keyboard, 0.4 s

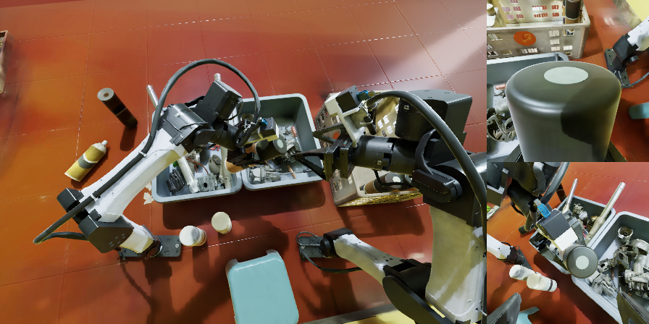R 148 392 194, -74 55 40, 62 31 72, 86. L 59 518 235, 78 62 -8, -6 -4 -100, 57. Camera 818, 2 93 37, 100 -2 0

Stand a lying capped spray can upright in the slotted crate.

R> a7 f2 w3 i1 L> a2 w2 i1 e1 x41
